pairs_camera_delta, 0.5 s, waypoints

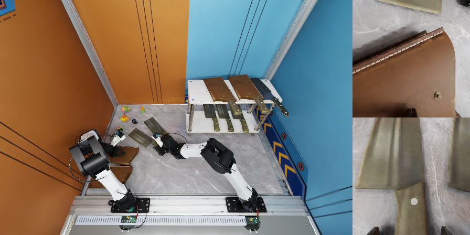R -128 187 989, -64 -1 77, 60 -63 50, 59. L -335 228 914, 59 42 69, 73 10 -68, 0. Camera 891, -1 -64 -77

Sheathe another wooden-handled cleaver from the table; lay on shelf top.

R: position x=+0 y=+0 z=+1 rotation rx=+0.1 ry=+0.0 rz=+0.1 grip=-42 | L: position x=+5 y=+23 z=+9 rotation rx=-3.6 ry=+0.6 rz=+2.2
